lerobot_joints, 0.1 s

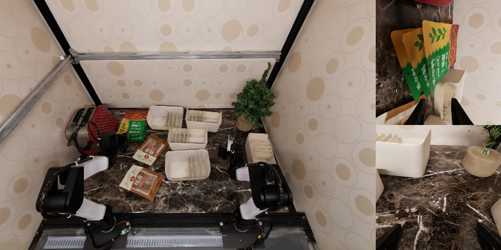R joints 4 89 23 39 6 -1, 385 -301 66, 89 -6 -45, -3 -100 6, 95. L joints -3 86 36 21 2 -88, 420 297 112, 87 -4 -50, 50 -4 87, 33. Camera -123 -58 889, 63 0 -78, 0 -100 0
{"right_j1.pos": 3.6, "right_j2.pos": 89.0, "right_j3.pos": 22.6, "right_j4.pos": 39.1, "right_j5.pos": 5.7, "right_j6.pos": -1.1, "right_grip.pos": 100, "left_j1.pos": -3.0, "left_j2.pos": 86.4, "left_j3.pos": 36.3, "left_j4.pos": 21.0, "left_j5.pos": 1.7, "left_j6.pos": -87.7, "left_grip.pos": 35}

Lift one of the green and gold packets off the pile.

{"right_j1.pos": 3.6, "right_j2.pos": 89.0, "right_j3.pos": 22.6, "right_j4.pos": 39.1, "right_j5.pos": 5.7, "right_j6.pos": -1.1, "right_grip.pos": 100, "left_j1.pos": -2.5, "left_j2.pos": 88.7, "left_j3.pos": 36.2, "left_j4.pos": 24.2, "left_j5.pos": 2.7, "left_j6.pos": -88.6, "left_grip.pos": 34}
